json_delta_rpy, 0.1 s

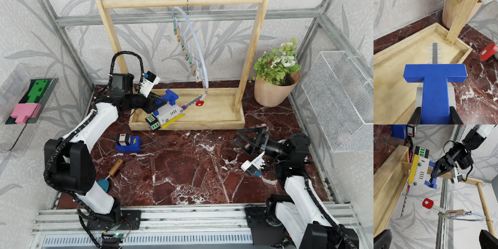R 227 -174 230, 44 90 -1, -20 11 97, 92. L 411 113 229, 43 -75 -50, -76 -60 25, 26. Camera -145 2 867, 56 1 -83, -2 -100 -3

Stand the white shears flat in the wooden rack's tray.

{"left": {"position": {"x": 10.8, "y": -2.8, "z": -0.9}, "rotation": {"roll": 1.2, "pitch": -1.8, "yaw": -0.9}, "grip": 0.00}}
